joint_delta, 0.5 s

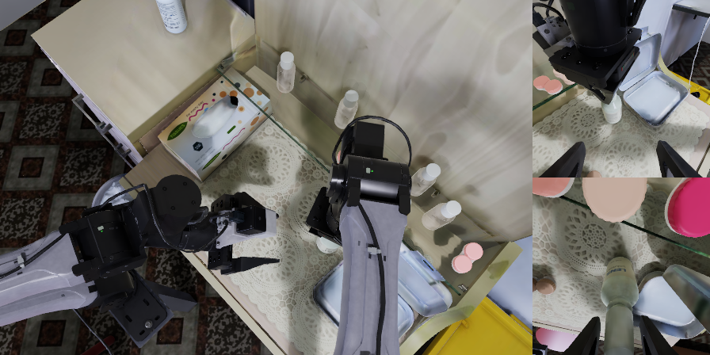R joints 37 125 116 -82 1 17, 336 19 112, -2 -1 -100, 34 -94 1, 38. L joints -19 42 24 -10 24 12, 243 82 165, 64 -63 -44, -70 -71 1, 66. Camera 158 -1 798, 22 24 -95, 71 -70 -1

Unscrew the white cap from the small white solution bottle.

R515344399517498517501 L500500500500500500501
